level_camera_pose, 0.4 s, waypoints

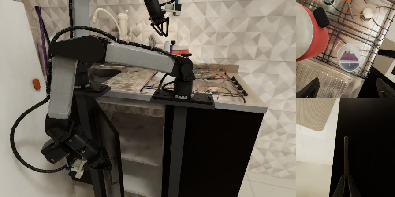R -145 473 451, 52 85 11, -21 0 98, 8. L 70 25 812, 40 91 6, 15 0 -99, 93. Camera 703, 0 40 92, 100 0 0
R464618363552585511479500598008 L518506453540591506515500401093

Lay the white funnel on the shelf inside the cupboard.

R464618363552584511479500598002 L519507454541591506515500401067
